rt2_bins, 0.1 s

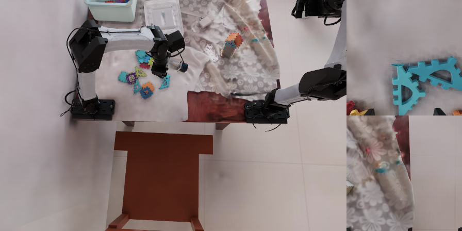R 280 -447 302, 46 -1 -89, 1 -100 2, 95. L 170 80 42, -2 -3 -100, -98 22 1, 53. Camera -272 11 917, 26 2 -97, 3 -100 -1

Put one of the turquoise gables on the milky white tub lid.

0 128 128 128 128 128 128 0 128 128 128 128 129 127 109
